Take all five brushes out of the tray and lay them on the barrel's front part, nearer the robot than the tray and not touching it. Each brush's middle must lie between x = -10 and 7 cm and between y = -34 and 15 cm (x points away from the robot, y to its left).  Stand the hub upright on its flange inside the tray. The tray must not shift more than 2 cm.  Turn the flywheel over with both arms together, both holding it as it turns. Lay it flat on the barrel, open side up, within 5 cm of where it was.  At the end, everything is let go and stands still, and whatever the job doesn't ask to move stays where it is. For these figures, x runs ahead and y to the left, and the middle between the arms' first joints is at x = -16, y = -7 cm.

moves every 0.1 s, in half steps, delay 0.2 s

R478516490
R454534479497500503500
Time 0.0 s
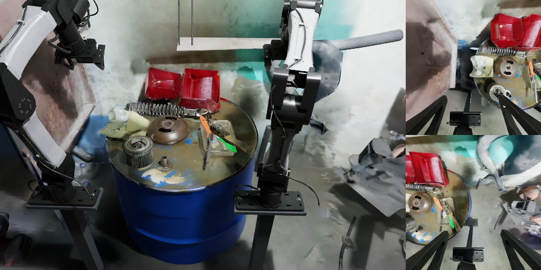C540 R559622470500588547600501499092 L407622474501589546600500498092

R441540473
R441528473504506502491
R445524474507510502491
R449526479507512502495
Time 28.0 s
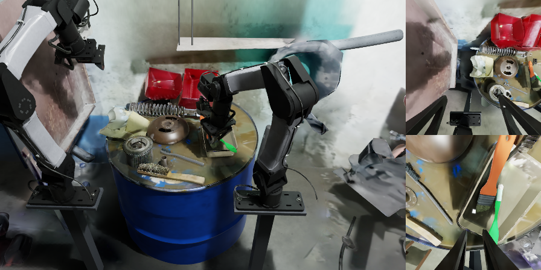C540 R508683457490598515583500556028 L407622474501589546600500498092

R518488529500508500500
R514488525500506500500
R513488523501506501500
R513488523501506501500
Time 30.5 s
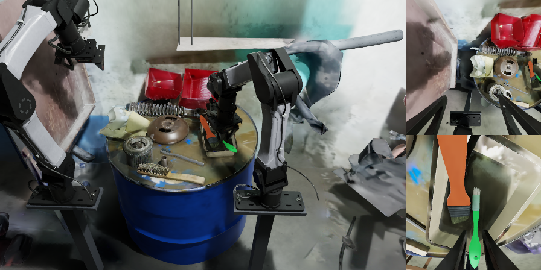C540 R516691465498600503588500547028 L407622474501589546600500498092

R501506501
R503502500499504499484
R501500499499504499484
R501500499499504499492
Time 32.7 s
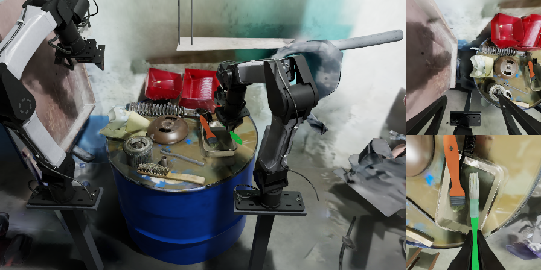C540 R520678464493598516591500541009 L407622474501589546600500498092

R499500493
R499500493
R497500494
R499498496
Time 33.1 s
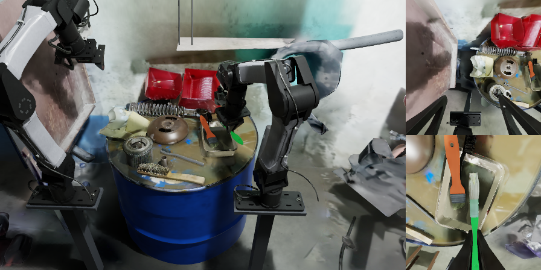C540 R521678463493599515591499542009 L407622474501589546600500498092

R497496500
R497496503
hold
hold
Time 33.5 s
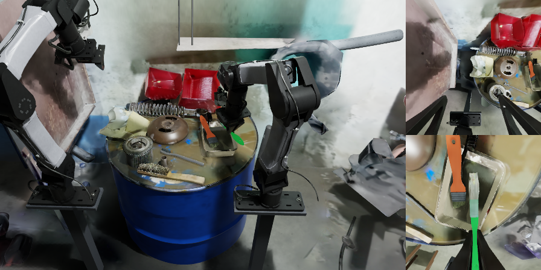C540 R521678463493599515590499544009 L407622474501589546600500498092

hold
R498498489501516504492
R497496473501530507492
R498494464502544509492
R496492463504552510492
R498496464502556509492
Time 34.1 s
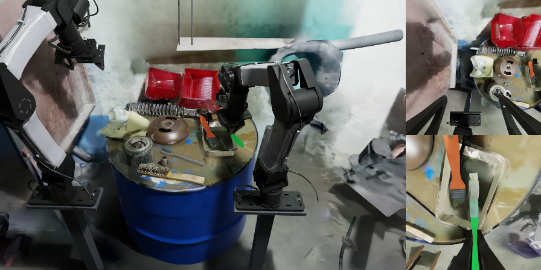C540 R521678460492598516592501538009 L407622474501589546600500498092

R500498465501560507492
R502500466501562507492
R507502469501562504492
R511504471503564503492
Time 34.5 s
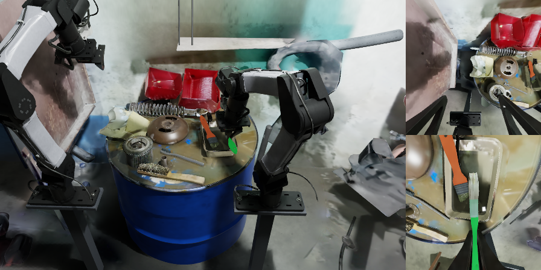C540 R518677453489598519598508517009 L407622474501589546600500498092

R514504474501564501492
R515506475501564501492
R517508477501566501492
R518510478503566500492
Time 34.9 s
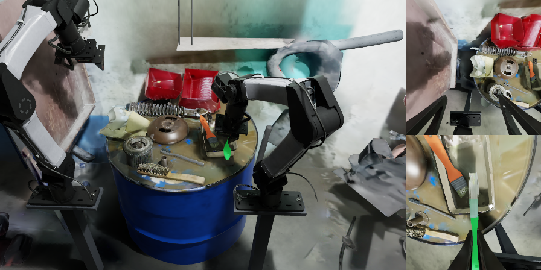C540 R517677448489597522599513492009 L407622474501589546600500498092

R518510478503566500492
R518510484503566500492
R521510487503566500492
R522512491504566499492
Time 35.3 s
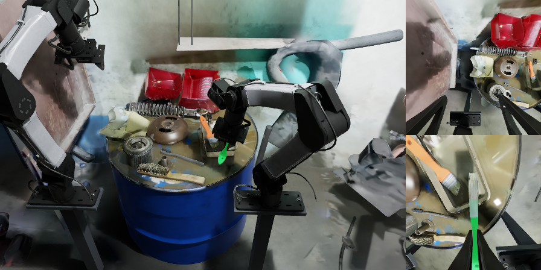C540 R516679443491597524593517466009 L407622474501589546600500498092

R522512494504564499492
R520512498506564500492
R521512503506564500492
R512524513510548502492
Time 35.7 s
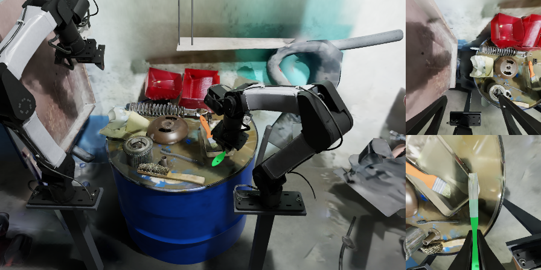C540 R516681440494597524579519442009 L407622474501589546600500498092

R501536526514534504492
R497548527514520501492
R493548534517514501492
R493534531516510499492
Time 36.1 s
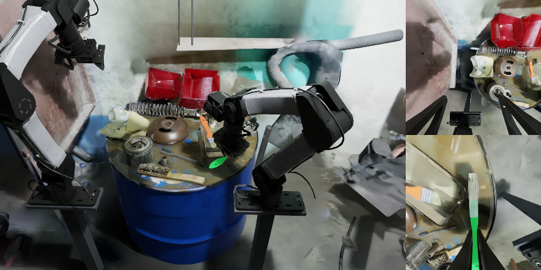C540 R518684439497597524567520428009 L407622474501589546600500498092

R497530530506508489492
R498526528497506481492
R501524526494506478492
R500512524497506481492
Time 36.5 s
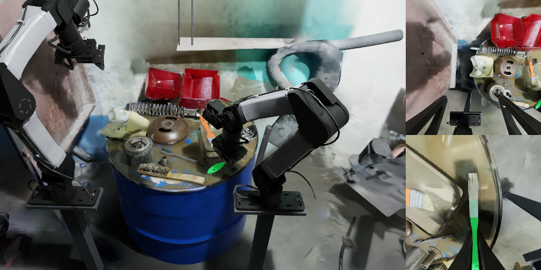C540 R517692439498597524565520426009 L407622474501589546600500498092

R497498527504506486492
R502500523502504485492
R506502519502504485492
R511502515501504483492
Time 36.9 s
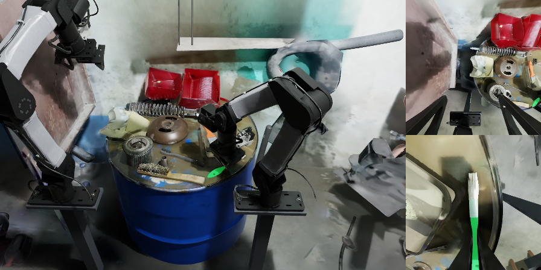C540 R517697439505598517566509425009 L407622474501589546600500498092

R514500512500504482492
R515500508497504481492
R517500507498504483514
R515498505499504484512
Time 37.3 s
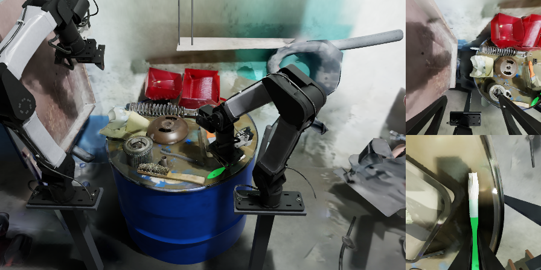C540 R517698440509599515566505425009 L407622474501589546600500498092

R515498505501504486510
R515498505501504486500
R514496506501504486500
R512496505501502489500
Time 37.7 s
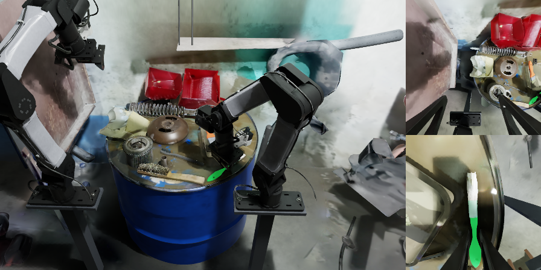C540 R517698440510598514566504425020 L407622474501589546600500498092

R508496506502502493500
R507498502
R504498502
hold
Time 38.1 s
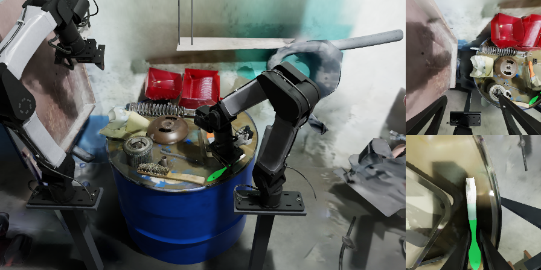C540 R519698440515598514565501424020 L407622474501589546600500498092

hold
hold
hold
R499486501509500510500
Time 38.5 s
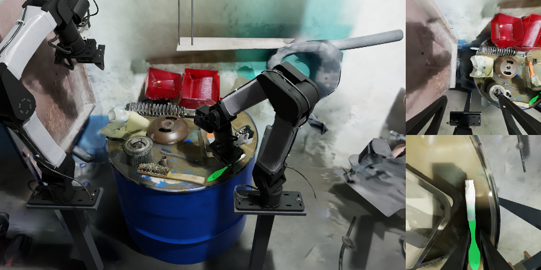C540 R519698440516598514565501424020 L407622474501589546600500498092

R499472501517500519500
R499458501526500525500
R502456496528500528500
R503468495518482517500
R504478496507468502500
R501484501499454493510
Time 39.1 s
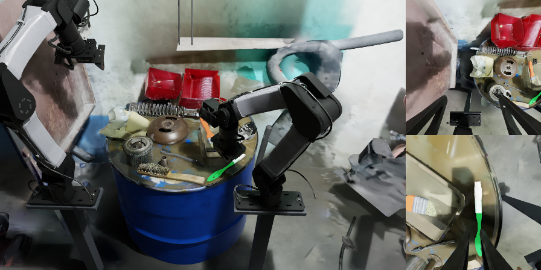C540 R518690442503596528564520425020 L407622474501589546600500498092

R498484507499444490510
R488476519499440493505
R476470527502438496500
R470470535500436497500
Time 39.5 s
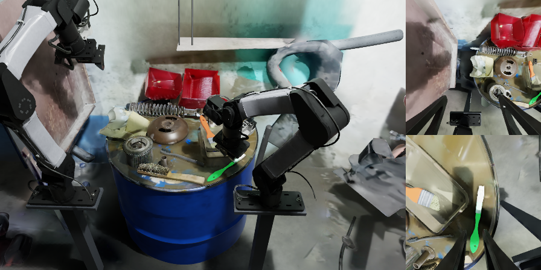C540 R520687442502596529577517438029 L407622474501589546600500498092

R468476539499436496500
R465482545499434496500
R460482552499434499500
R456482561500434500500
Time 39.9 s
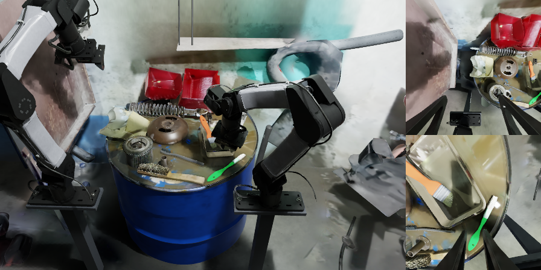C540 R518683448500596528591512461029 L407622474501589546600500498092

R451480571503434500500
R448482579504432502500
R446484584504432502500
R444484590505436503500
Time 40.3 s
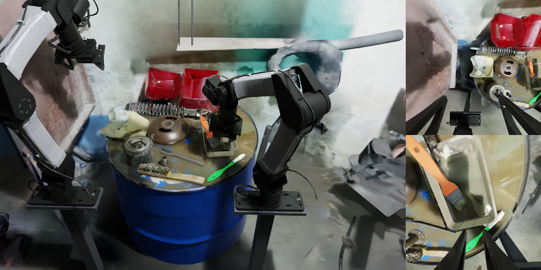C540 R515682456499597524599504487029 L407622474501589546600500498092

R443486586505440506500
R449486575507450507500
R456488564507458507500
R460490555505464509500
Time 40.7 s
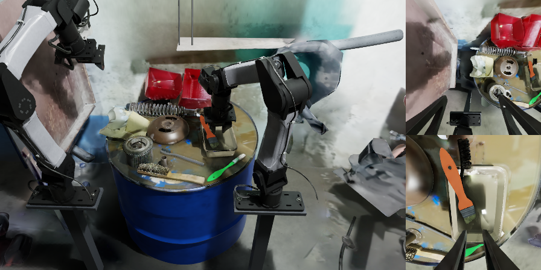C540 R510681468498598522599499514029 L407622474501589546600500498092

R464492546505470509500
R468494539504476510500
R470494532504480510500
R471494531504482510500
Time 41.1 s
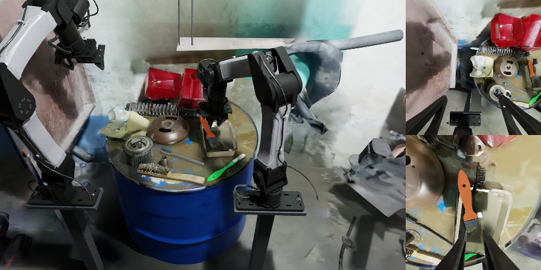C540 R507680475496598522596498528029 L407622474501589546600500498092

R473494530502484511500
R474496528502484511500
R474496528502486511500
R476496521502488511500
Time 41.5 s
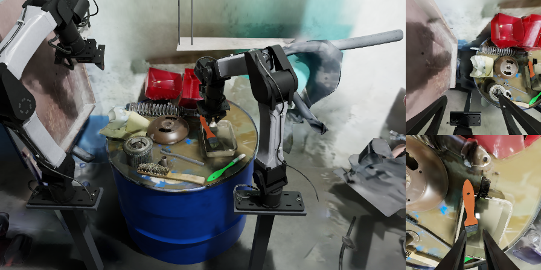C540 R505680478495597522594497535029 L407622474501589546600500498092

R479496516502490511500
R481496512502492511500
R482496510502494511500
R482496510501494513500
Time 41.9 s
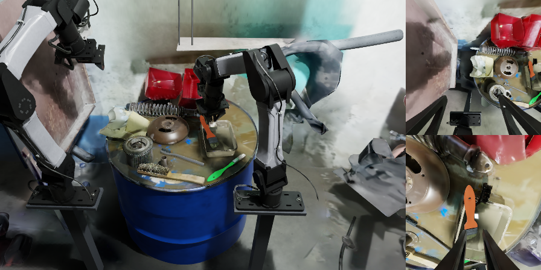C540 R505680480495597522593497538029 L407622474501589546600500498092

R482496510501494513500
R485496511502496511500
R485498508501496507500
R488498508503498506500
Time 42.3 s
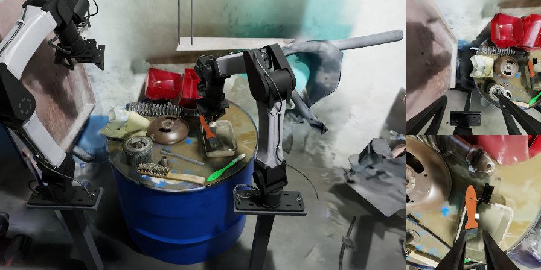C540 R504680480492597521592499539029 L407622474501589546600500498092

R491498508
R495498507
R498498507
R500498506
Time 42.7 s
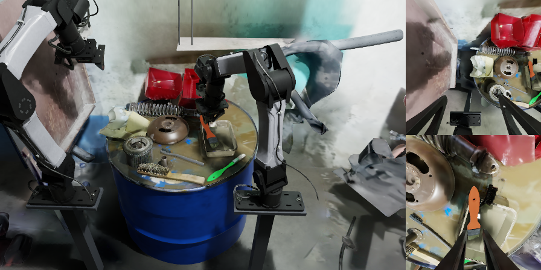C540 R503680480489597520592502540029 L407622474501589546600500498092

hold
hold
hold
hold
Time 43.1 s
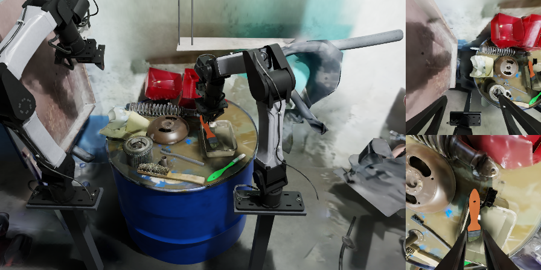C540 R502680481489597521592502540029 L407622474501589546600500498092

R501524501493500495500
R498548504486498491500
R497562503482498489500
R500562500482498489500
R500544497488498492500
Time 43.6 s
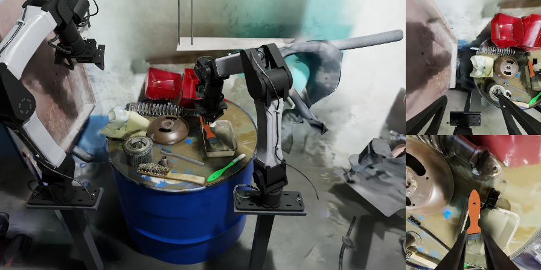C540 R502684482491598518592501540029 L407622474501589546600500498092

R500530500492500494500
R500516500496500496500
R500508500
R500504500499500499494
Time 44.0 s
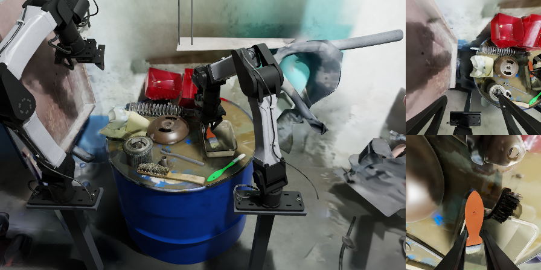C540 R502692481495599511591501541029 L407622474501589546600500498092

R500504500499500499494
hold
hold
hold
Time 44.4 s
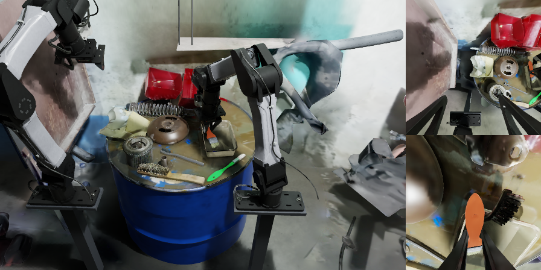C540 R502692482495599510591501541024 L407622474501589546600500498092

hold
R500500497499500499487
R500500497499500499487
R502500496499500499491
